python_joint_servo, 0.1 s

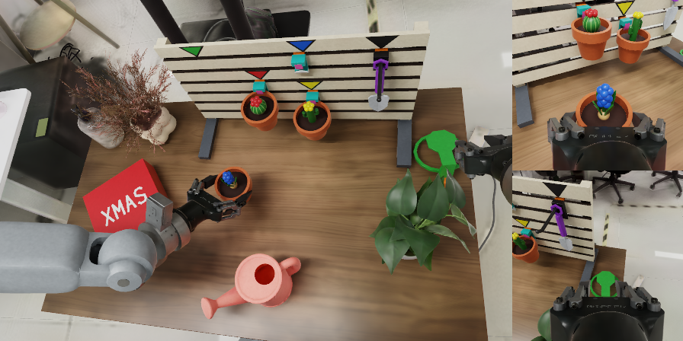R joints -3 -5 -41 127 108 -40 27, 455 -343 266, 64 12 -76, 18 -98 0, 39. L joints -9 -32 96 -124 -83 -6 -43, 439 97 97, 70 -37 -61, -46 -89 0, 82. Camera 162 -186 857, 36 28 -89, 11 -96 -26
right.servo_j([-0.046, -0.087, -0.710, 2.221, 1.881, -0.696, 0.478])
right.gripper.move(0.039)
left.servo_j([-0.152, -0.551, 1.674, -2.167, -1.455, -0.103, -0.756])
left.gripper.move(0.082)

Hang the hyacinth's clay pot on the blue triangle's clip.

right.gripper.move(0.040)
left.servo_j([-0.237, -0.651, 1.546, -2.196, -1.719, 0.000, -0.866])
left.gripper.move(0.040)
